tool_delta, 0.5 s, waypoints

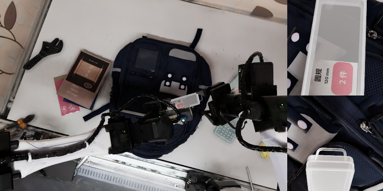R 191 576 76, -36 91 19, 33 31 -89, 64. L 89 620 66, 59 65 48, 33 34 -88, 41. Camera 749, 0 99 17, 100 0 0

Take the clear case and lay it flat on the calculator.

R500496550504503507501 L500501500499500500495
